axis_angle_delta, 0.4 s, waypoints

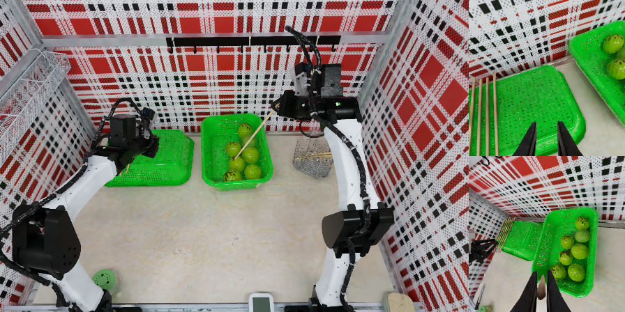R 485 -190 394, 66 56 -50, 31 -81 -51, 8. L 508 209 239, 81 -18 -56, -30 -95 -13, 20. Camera -125 -70 903, 64 0 -77, -1 -100 -1

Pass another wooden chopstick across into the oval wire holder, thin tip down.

right position: 0.6 -18.3 1.7; rotation: -0.74 -0.58 -0.34 28.6; gripper: 0.0
left position: 6.0 11.5 -8.2; rotation: -0.13 0.75 0.64 29.4; gripper: 2.0
